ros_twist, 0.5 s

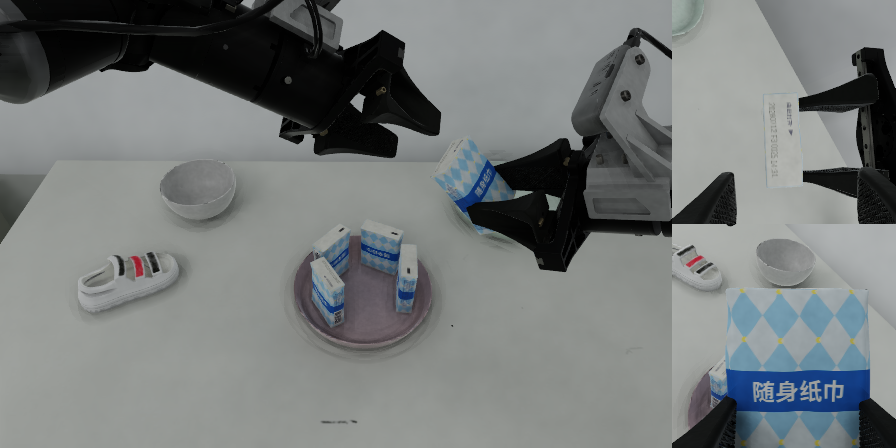R 342 -118 239, 52 73 -45, 84 -52 14, 47. L 350 -30 303, 13 -84 -53, -45 -52 72, 51. Camera 15 26 527, 71 0 -70, 0 -100 0

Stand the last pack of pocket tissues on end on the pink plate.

right_twist: {linear: {x: 0.000, y: 0.000, z: 0.000}, angular: {x: 0.00, y: 0.00, z: 0.00}}
right_gripper: {position: 0.028}
left_twist: {linear: {x: 0.013, y: -0.043, z: -0.036}, angular: {x: 0.00, y: 0.00, z: 0.02}}
left_gripper: {position: 0.050}
